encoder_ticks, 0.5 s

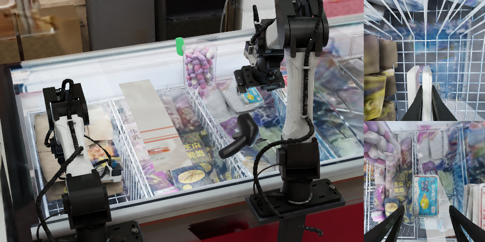R joints -13 109 63 -14 -7 -9, 431 -311 451, 51 0 -86, -4 -100 -2, 85. L joints -1 174 110 -25 20 89, 446 164 147, 1 -34 -94, -100 0 -1, 15. Camera -874 312 1351, 78 -25 -58, -30 -95 0
1899,3287,2762,1889,1973,1945,85,2034,4029,3303,1763,2271,3059,15

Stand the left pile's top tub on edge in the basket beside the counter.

1907,3325,2740,1927,1994,1959,86,2034,4042,3308,1764,2272,3059,12
